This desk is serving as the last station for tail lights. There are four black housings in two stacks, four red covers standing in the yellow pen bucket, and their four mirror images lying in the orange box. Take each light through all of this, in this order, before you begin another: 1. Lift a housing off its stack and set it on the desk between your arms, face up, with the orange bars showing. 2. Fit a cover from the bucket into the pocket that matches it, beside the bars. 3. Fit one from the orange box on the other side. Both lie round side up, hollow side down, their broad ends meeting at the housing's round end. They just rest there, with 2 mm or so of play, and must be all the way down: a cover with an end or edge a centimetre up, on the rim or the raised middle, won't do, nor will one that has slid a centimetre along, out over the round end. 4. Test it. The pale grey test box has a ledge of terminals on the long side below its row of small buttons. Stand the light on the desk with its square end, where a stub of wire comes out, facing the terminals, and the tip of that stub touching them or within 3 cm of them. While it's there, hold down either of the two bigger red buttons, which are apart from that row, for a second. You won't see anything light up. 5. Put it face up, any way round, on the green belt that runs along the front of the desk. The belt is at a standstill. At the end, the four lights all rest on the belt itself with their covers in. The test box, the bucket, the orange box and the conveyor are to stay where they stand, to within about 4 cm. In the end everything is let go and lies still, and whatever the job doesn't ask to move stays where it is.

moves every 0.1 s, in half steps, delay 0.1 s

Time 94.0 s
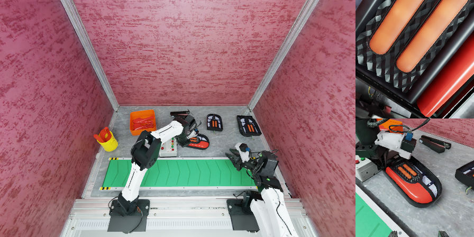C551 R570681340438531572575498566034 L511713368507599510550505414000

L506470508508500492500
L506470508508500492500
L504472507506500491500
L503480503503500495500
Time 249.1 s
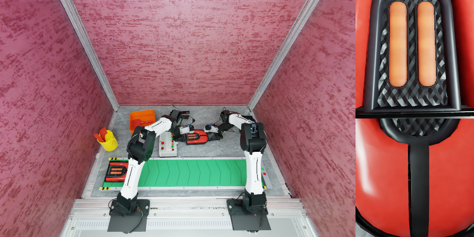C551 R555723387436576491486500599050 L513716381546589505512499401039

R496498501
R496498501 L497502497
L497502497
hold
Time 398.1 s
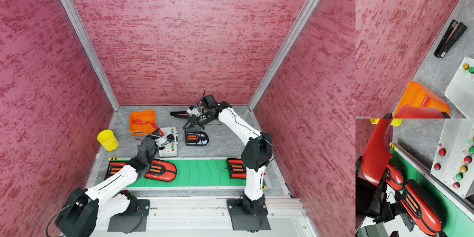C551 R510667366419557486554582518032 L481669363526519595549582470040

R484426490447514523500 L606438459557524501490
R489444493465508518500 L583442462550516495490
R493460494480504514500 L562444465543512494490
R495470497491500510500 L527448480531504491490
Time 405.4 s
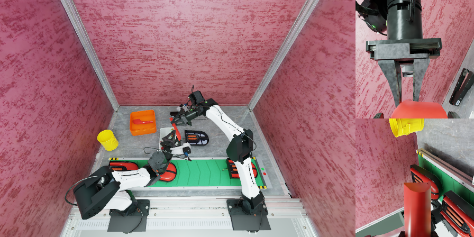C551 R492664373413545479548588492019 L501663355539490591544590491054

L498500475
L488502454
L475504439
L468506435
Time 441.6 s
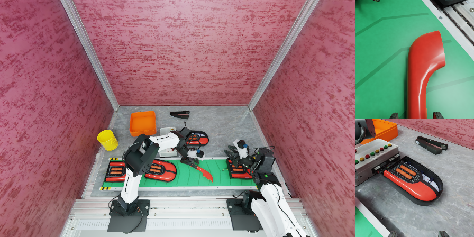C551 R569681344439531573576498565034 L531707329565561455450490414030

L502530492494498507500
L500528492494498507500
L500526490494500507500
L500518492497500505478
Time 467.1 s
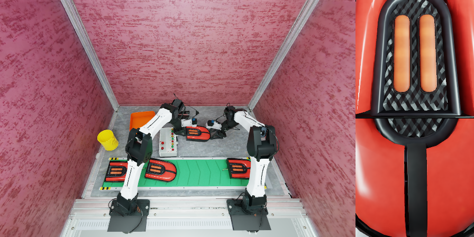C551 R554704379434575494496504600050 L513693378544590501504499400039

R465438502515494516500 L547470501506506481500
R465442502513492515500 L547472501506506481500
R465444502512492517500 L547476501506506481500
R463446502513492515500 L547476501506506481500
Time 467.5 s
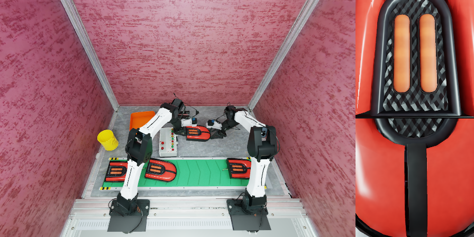C551 R554703379434575495496504600050 L513693377544590501504499400039

R465446502513492515500 L547474501507506479500
R465446502513492515500 L547474501507506479500
R464446487513494515500 L546474486507508479500
R464448471513494515500 L546476472509508479500
R463450448512494517500 L544476451506508481500
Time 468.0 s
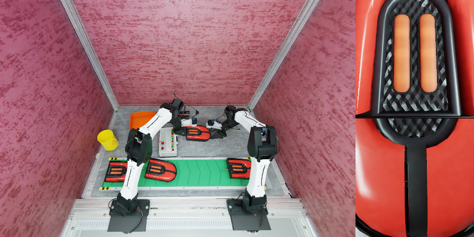C551 R554702378434575495496503600050 L513692377544590501504499400039

R464454436512494517500 L543478438506508481500
R463458430513494515500 L541480431506508481500
R462460427515494516500 L539482429509506479500
R462462427515496516500 L539482429509506479500
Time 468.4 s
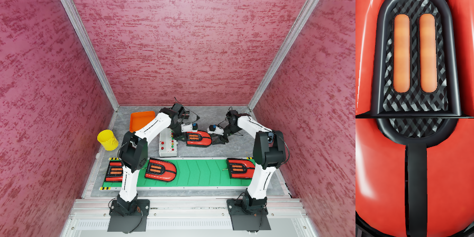C551 R554701366434575494497505600050 L513691365544590499502498400039

R463464430517496516500 L539484431511506480500
R466466435517496516500 L540484433511506480500
R466468435517496516500 L540486433511506480500
R466470435517496516500 L540488435511506480500
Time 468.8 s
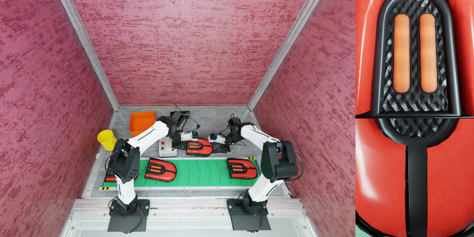C551 R553700351434575495498505600050 L512691351544590499501498400039

R468472433515496516500 L540488433511506480500
R468472435515496516500 L542488434509506479500
R470474435517496516500 L542488434509504479500
R469474437517496516500 L543488438509504479500
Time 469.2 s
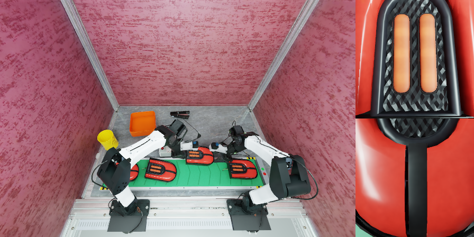C551 R552700336434575495499505600050 L511691337544590498499498400039

R470476442517496514500 L544490443509504478500
R471486458517496514500 L545500457509504478500
R472498469517496514500 L547510468510502476500
R473510492517496514500 L550520489512502476500
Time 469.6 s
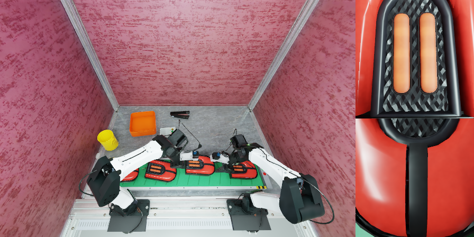C551 R552701323434575495499505600050 L510692324543590497498497400039

R475518509519496515500 L552524506512502474500
R476516525521496515500 L553520521514502475500
R476514531521494515500 L553518527514500475500
R474508531519494515500 L553512527514502475500
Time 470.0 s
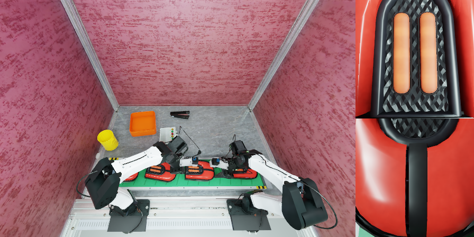C551 R551707319434575495500506600050 L510698320543590496498497400039

R475504529519494515500 L553510527512502476500
R480500526518496510500 L546510525511502480500
R484496525517496508500 L540508524510500484500
R492498525516498504500 L526512520509498490500
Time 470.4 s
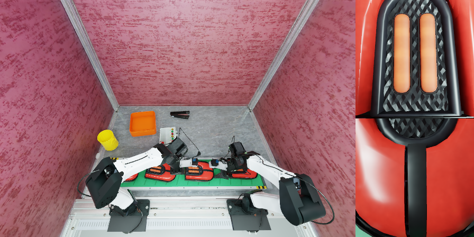C551 R551711320434575496500505600050 L510702321544590497499498400039

R499506522513498497500 L514518518505498495500
R506506520512498494500 L507518516505496497500
R512508519512500493500 L499518514504496501500
R520496519512500493500 L492508515
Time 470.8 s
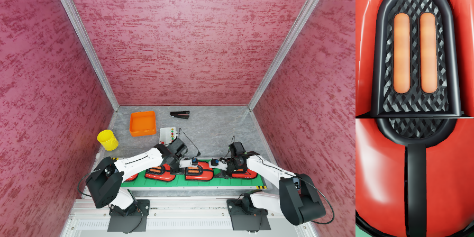C551 R551711320434575497500504600050 L510702321543590498499498400039

R528486521512500494500 L486500515
R532458520512500494500 L483480512
R535434518510502494500 L481462510
R531426516510500492500 L482450508
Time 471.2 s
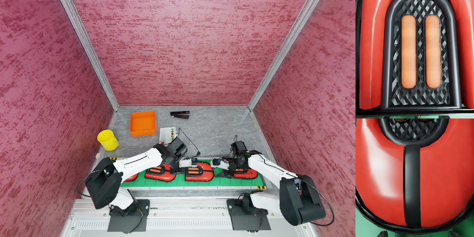C551 R554708321433574498500503600050 L510700321544590499499499400039

R531432507506500491500 L483452504
R526446504502500490520 L476456505499500506531
R522452509500500492520 L471458508496500507531
R518446519502500492511 L466444515496500507516
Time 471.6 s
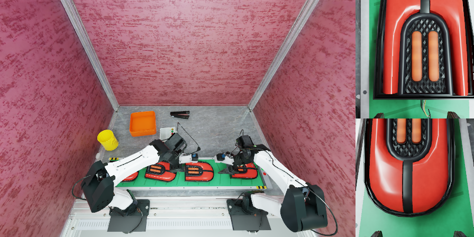C551 R556696323433574499499500600065 L510690323546589502500502400061

R516438526502500492500 L465430517496500507500
R514446526500502490500 L466434513494502509500
R515454522500502490500 L468448507493502511500
R518478512498502489500 L470486497491502512500
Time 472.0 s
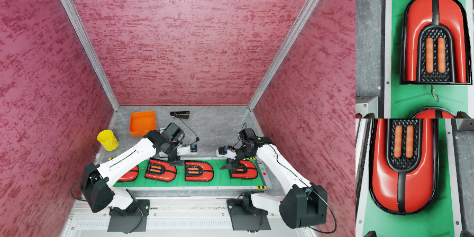C551 R556684326433574500498499600070 L508674328549587505501505400070

R517494508498502489500 L473514492489502514500
R517506508500502490500 L478530491489502514500
R516508512502504490500 L484528496489500510500
R517506514504504491500 L487526501492500508500
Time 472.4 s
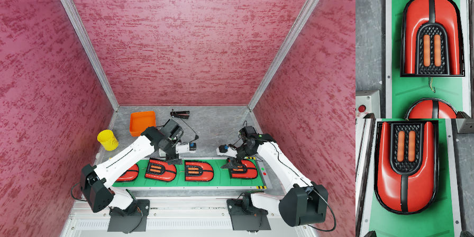C551 R556683326433574498498501600070 L506673327547588503500503400070

R517506514504504491500 L489524504492500508500
R515506514504502491500 L489522502494500507500
R512506511504500491500 L492514498497500505500
R508504508504500493500 L497506497
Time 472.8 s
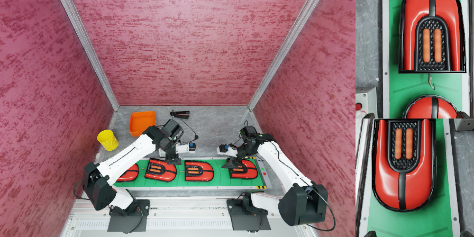C551 R557683327434575499499501600070 L505675327544590500500500400070

R507504506 L497504497
R503502503 L496504499
L498504500
L498504500
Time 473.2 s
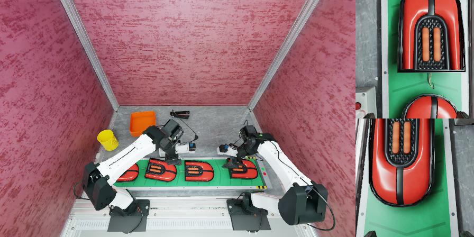C551 R558684327436577499499500600070 L505675327544590500500500400070

L498504500
hold
hold
hold
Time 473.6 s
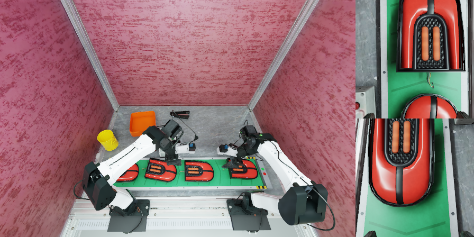C551 R558684327436577499499500600070 L505676327544590500500500400070

hold
hold
hold
hold
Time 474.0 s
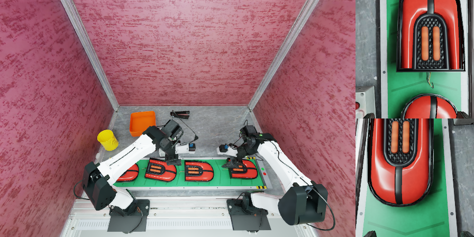C551 R558684327436577500499500600070 L505676327543590500500500400070

hold
hold
hold
hold
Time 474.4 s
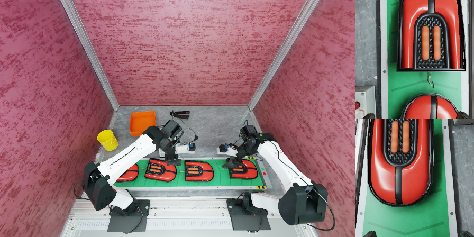C551 R558684327436577500499500600070 L505676327543590500500500400070

hold
hold
hold
hold
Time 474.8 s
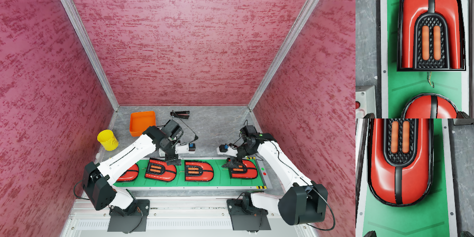C551 R558684327436577500499500600070 L505676327543590500500500400070

done
